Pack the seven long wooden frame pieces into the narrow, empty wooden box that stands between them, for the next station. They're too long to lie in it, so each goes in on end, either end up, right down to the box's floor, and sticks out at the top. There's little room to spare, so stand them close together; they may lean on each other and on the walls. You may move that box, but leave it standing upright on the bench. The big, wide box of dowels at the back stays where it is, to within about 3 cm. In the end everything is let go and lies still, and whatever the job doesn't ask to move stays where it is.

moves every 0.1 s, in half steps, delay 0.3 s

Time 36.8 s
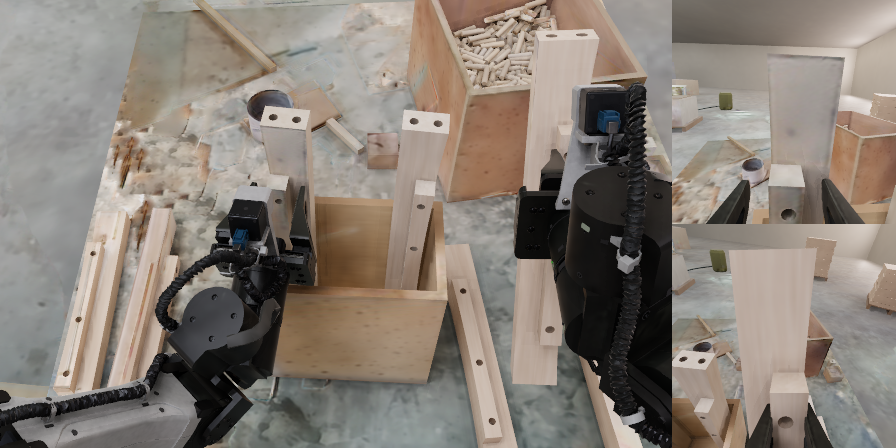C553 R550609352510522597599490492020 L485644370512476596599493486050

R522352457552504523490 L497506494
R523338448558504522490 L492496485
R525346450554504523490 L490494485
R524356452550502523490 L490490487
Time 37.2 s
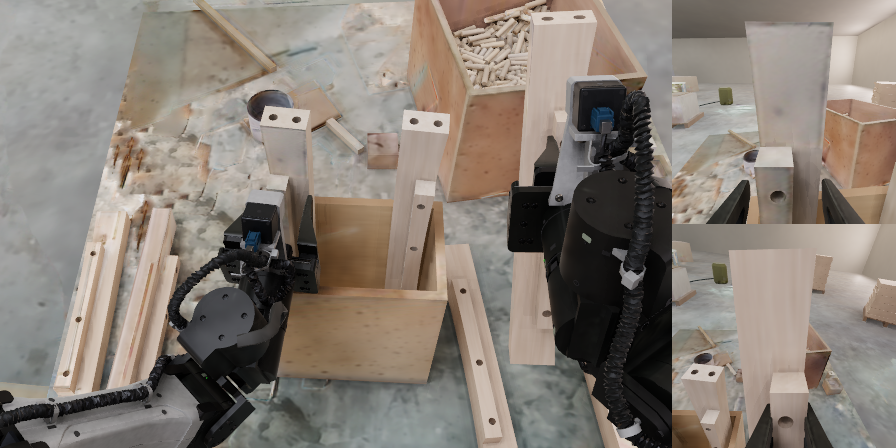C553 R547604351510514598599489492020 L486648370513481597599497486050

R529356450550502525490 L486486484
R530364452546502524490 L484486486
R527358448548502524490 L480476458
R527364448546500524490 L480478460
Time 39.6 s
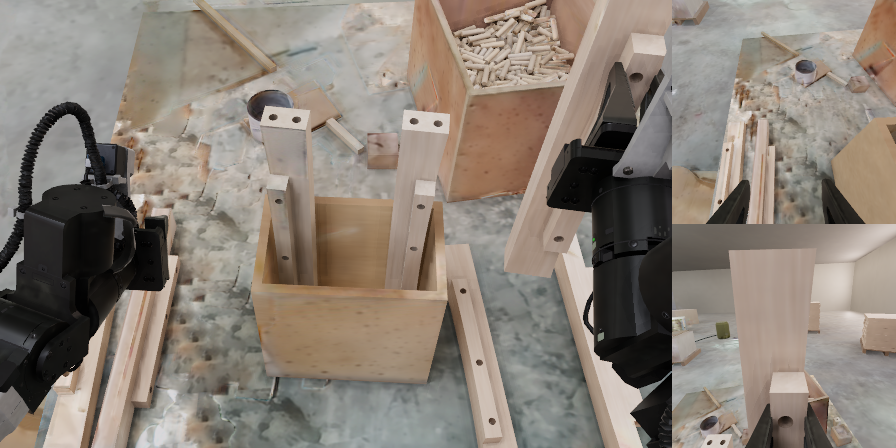C553 R550578342513484598599503488020 L446652365503551586600500496050

L477554537449502499500
L477552539450502501500
L473554538450500501500
L471556536450500501500
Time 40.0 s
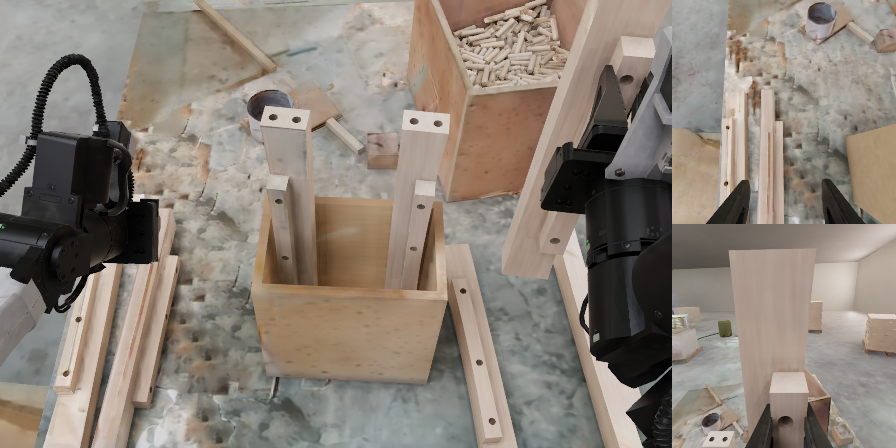C553 R549579342511485598599501489020 L441663374502574568600500496050

L468558533448500501500
L469562524450500501500
L472568516452498501500
L476576499458498500500
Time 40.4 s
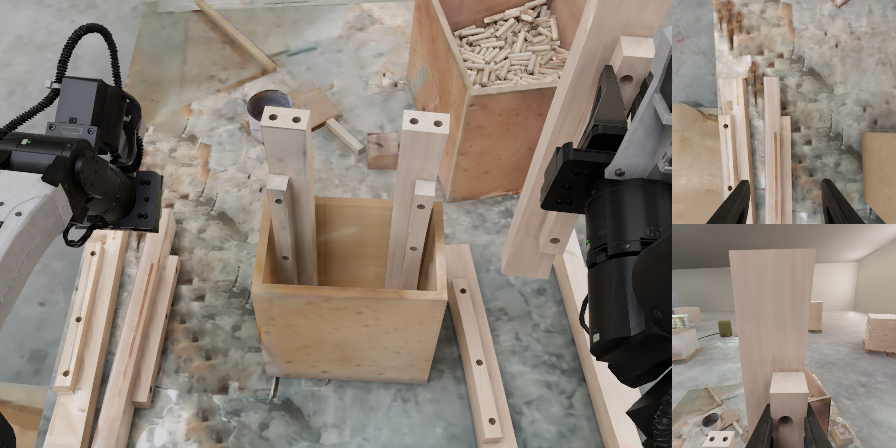C553 R549579342511485598599501489020 L437672385500588548600502497050

L481574493466498499500
L484556486475498497500
L486544488484498498500
L489534491490498497500
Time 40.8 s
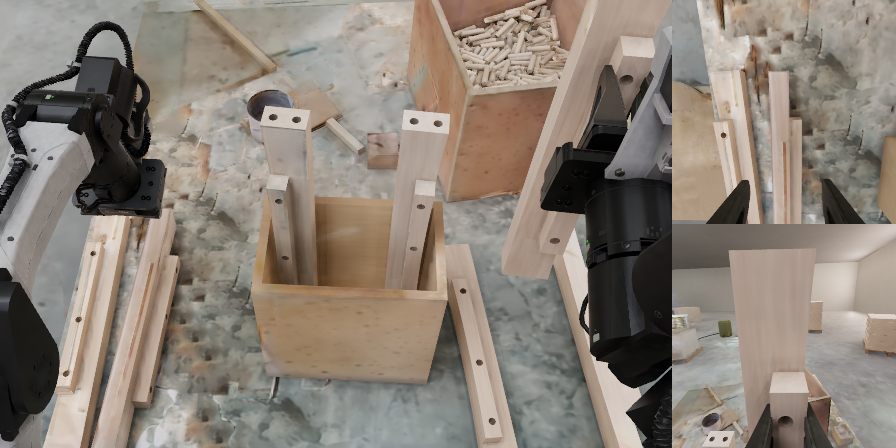C553 R549579342511485598599501489020 L434685392498596528600503496050

L491536493492498497500
L489546491492498497500
L489550493492498497500
L489540495494496497500
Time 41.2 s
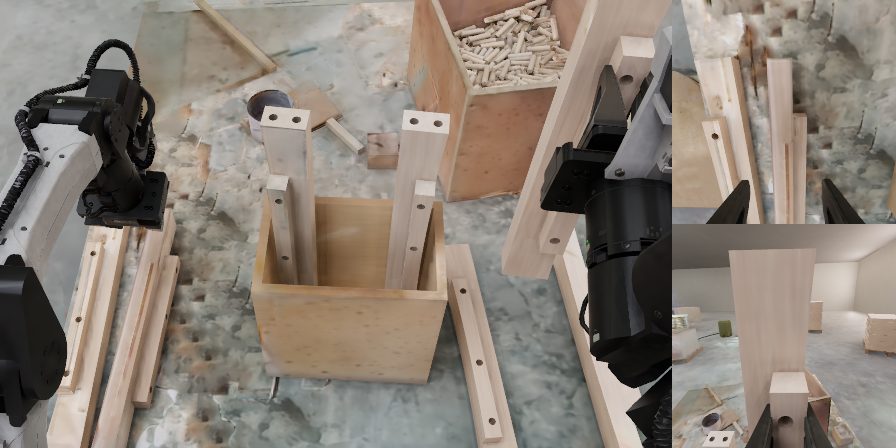C553 R549579342511485598599501489020 L434689391498597524600504496050

L490532501495496497500
L490532499495496497500
L490538497495496497500
L489542495495496497500
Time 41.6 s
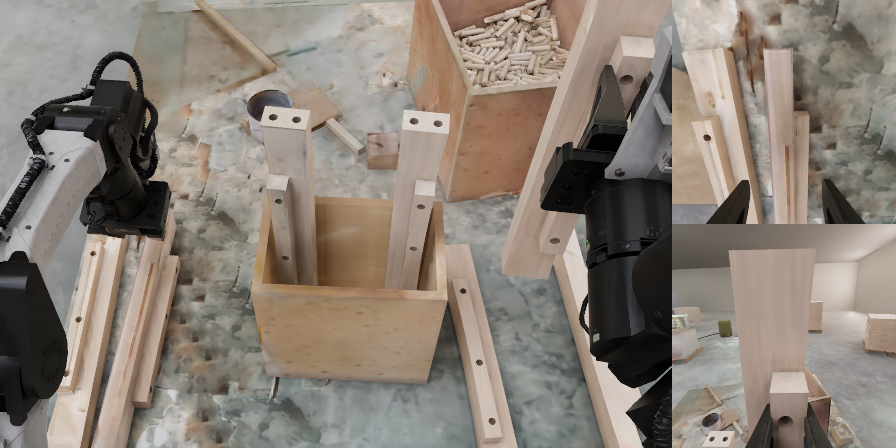C553 R549579342511485598599501489020 L433693390497598521600504495050

L489536495495496497500
L490526499497496496500
L490518499
L490518497495496497500
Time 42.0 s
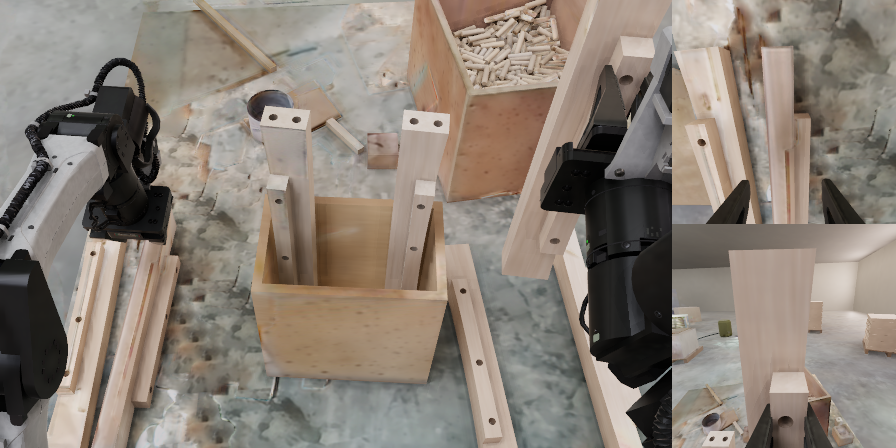C553 R549579342511485598599501489020 L433696390497598521600504495050

L491518495495496497500
L491518495495496497500
L491516495495496497500
L495512497
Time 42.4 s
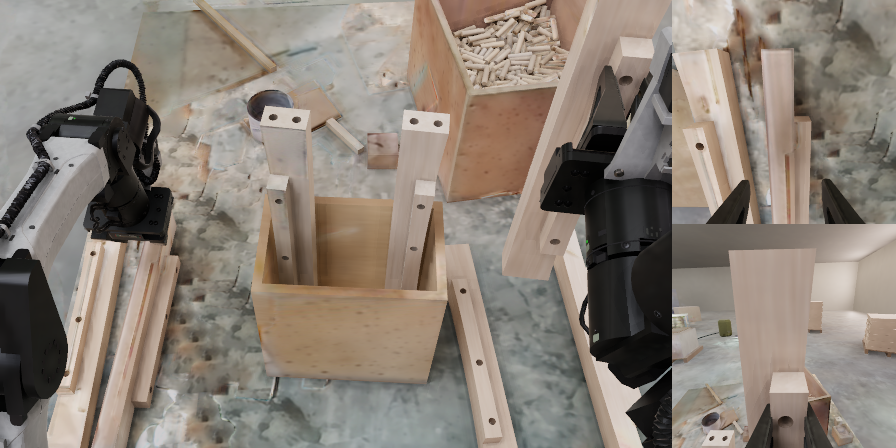C553 R549579342511485598599501489020 L433697391497598522600504496050

L500506498
L504502497
L502500500
hold
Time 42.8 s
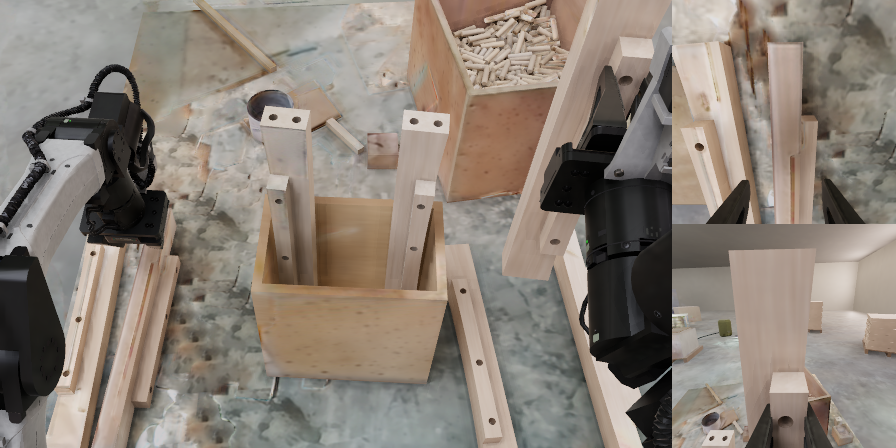C553 R549579342511485598599501489020 L432699390498598520600502497050

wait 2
R490500503
R481500507
R458500516
R436494521
R426484522506502503490
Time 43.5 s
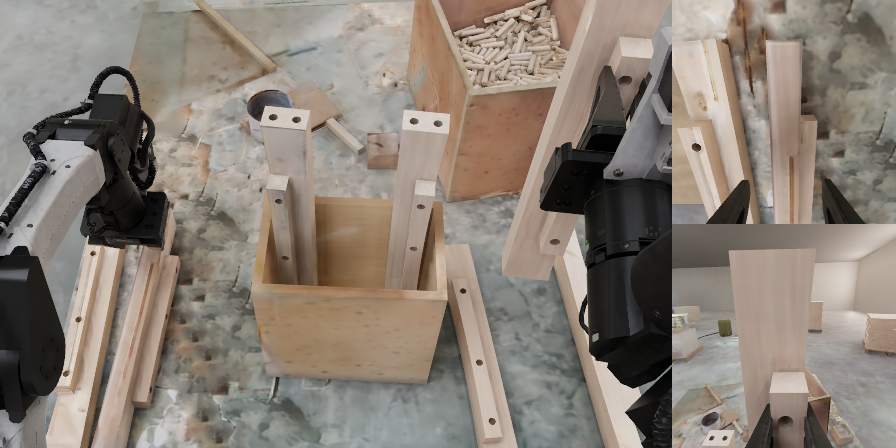C553 R549580343511486598599501489020 L432699390499598519600502497050

R430468518509504507490
R441452512514508510490
R447444509516508512490
R447446509514508512490 L500506500
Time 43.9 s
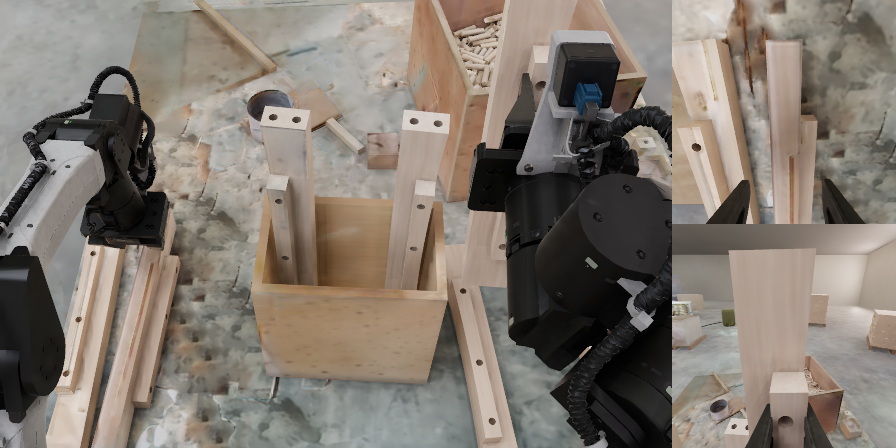C553 R535586349507491599600497492020 L432699390499598519600502497050

R445454512511508509490 L500514500
R439460514509506507490 L500536502
R435466515509506507490 L500558500
R443468524507506505490 L500568498
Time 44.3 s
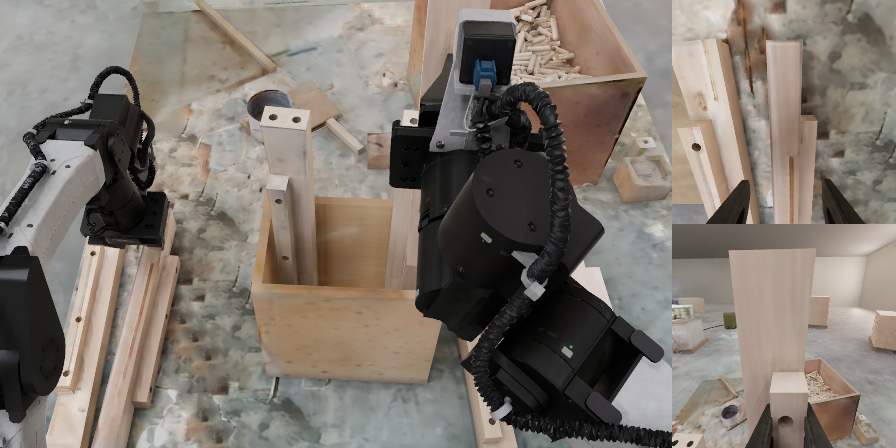C553 R522584353509489599600499491020 L432699390499598520600502497050

R450468533507504505490 L500568502
R478474543506504503490 L501552506
R500480546506504501490 L501536510
R511484535 L501522508
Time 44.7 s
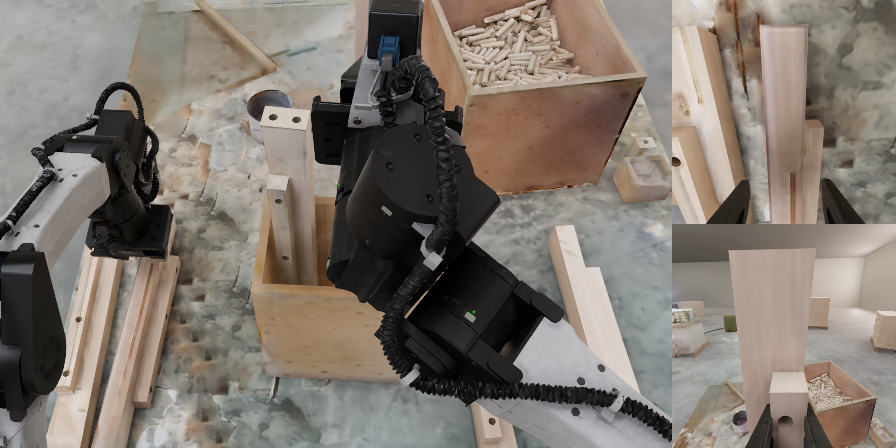C553 R508583359510487599600501490020 L432708389499598518600502497050

R513494524 L501514504
R506502513504496501490 L500512500
R499508506504494501490 L500510498
R499512506504494501490 L499510496
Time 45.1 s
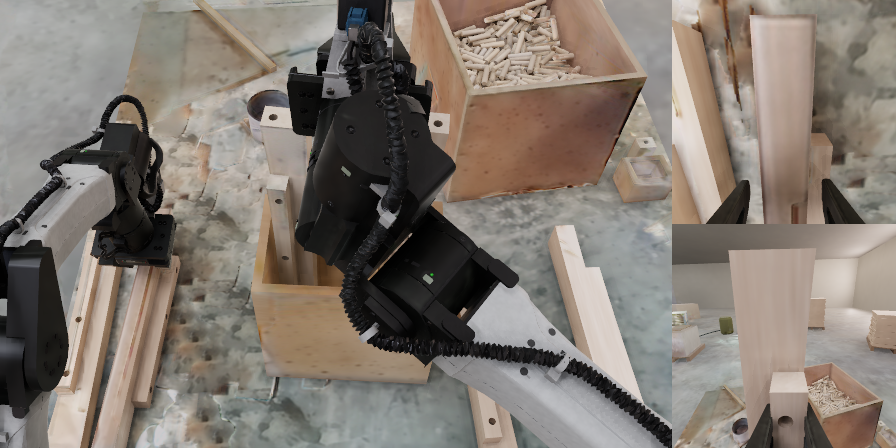C553 R508584366514487598599501486020 L432711390499598520600502497050

R505500503506494503490 L499510494
R512484496509494507490 L499506496
R515476492511496509490
R517476490512496511490
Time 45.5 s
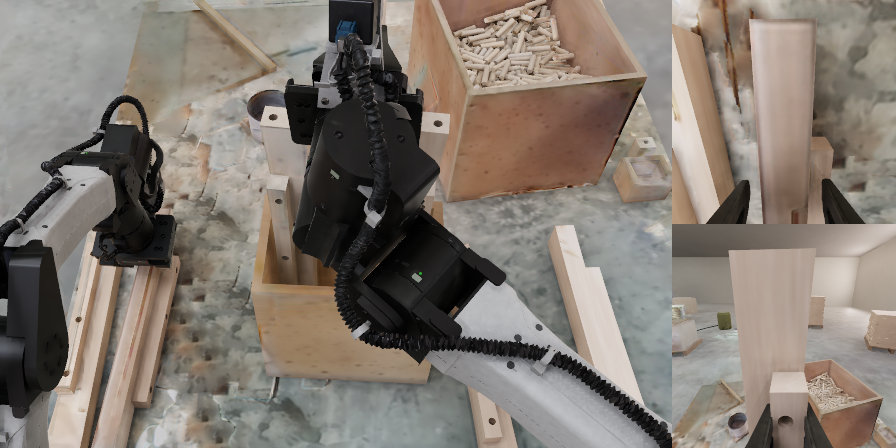C553 R506591368513489599599497487020 L432712390499598520600502497050

R518476487512496511490
R520470485512496511490
R524460483512496511490
R526450480514496512490
